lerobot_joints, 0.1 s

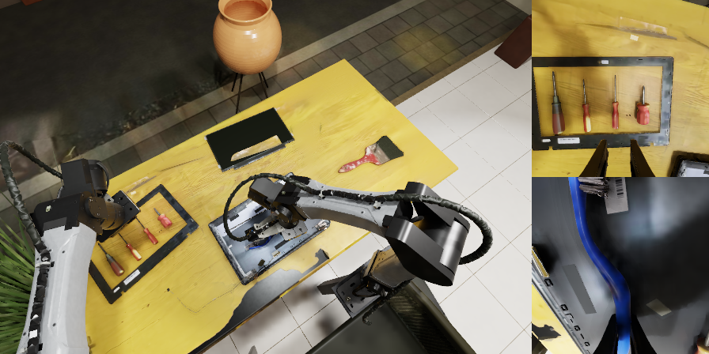R joints 26 96 55 -50 0 -54, 241 -172 37, -1 0 -100, 98 -18 -1, 13. L joints -16 121 111 -64 -6 -27, 459 170 145, 30 2 -96, 20 -98 5, 22. Camera 117 -23 792, 34 -22 -91, -54 -84 0
{"right_j1.pos": 25.6, "right_j2.pos": 95.5, "right_j3.pos": 54.8, "right_j4.pos": -50.1, "right_j5.pos": -0.1, "right_j6.pos": -54.3, "right_grip.pos": 14, "left_j1.pos": -16.3, "left_j2.pos": 120.5, "left_j3.pos": 111.2, "left_j4.pos": -64.3, "left_j5.pos": -5.5, "left_j6.pos": -27.5, "left_grip.pos": 24}

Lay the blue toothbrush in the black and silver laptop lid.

{"right_j1.pos": 25.8, "right_j2.pos": 95.6, "right_j3.pos": 55.7, "right_j4.pos": -50.6, "right_j5.pos": 0.4, "right_j6.pos": -54.3, "right_grip.pos": 0, "left_j1.pos": -16.3, "left_j2.pos": 120.5, "left_j3.pos": 111.2, "left_j4.pos": -64.3, "left_j5.pos": -5.5, "left_j6.pos": -27.5, "left_grip.pos": 24}
